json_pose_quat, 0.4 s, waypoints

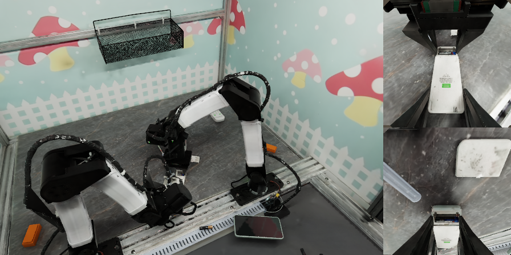R 186 -65 26, -1 -2 -100, -57 -82 2, 44. L 105 -9 16, 68 -46 -58, -57 -82 -1, 54. Camera -416 156 759, 71 -33 -63, -43 -90 -1
{"right": {"position": [0.186, -0.065, 0.026], "rotation": [0.011, 0.954, -0.299, -0.001], "gripper": 0.044}, "left": {"position": [0.105, -0.009, 0.016], "rotation": [0.133, 0.847, -0.266, 0.441], "gripper": 0.054}}

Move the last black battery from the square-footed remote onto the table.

{"right": {"position": [0.184, -0.066, 0.023], "rotation": [0.016, 0.954, -0.299, -0.003], "gripper": 0.056}, "left": {"gripper": 0.013}}
